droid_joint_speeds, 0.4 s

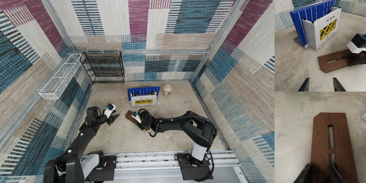R joints 53 109 49 15 -2 -3, 267 62 20, 38 60 -70, 84 -55 -1, 31. L joints 7 65 27 -4 47 34, 292 215 131, 58 -67 -46, -75 -66 0, 42. Camera -46 56 799, 63 -1 -77, -3 -100 -1

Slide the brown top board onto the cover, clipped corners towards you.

[-0.17, -0.34, 0.48, -0.98, -0.26, -0.36, 1.00, 0.00, 0.00, 0.00, 0.00, 0.00, 0.00, 0.55]
